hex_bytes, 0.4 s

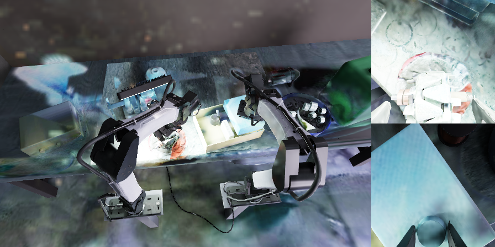R 249 721 499, 13 91 39, 95 0 -31, 34. L -106 735 448, -39 87 31, 64 1 77, 91. Camera 854, -2 84 54, 100 2 0

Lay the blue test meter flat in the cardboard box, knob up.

7658048F57F67D07E8FFF800800800800800800000
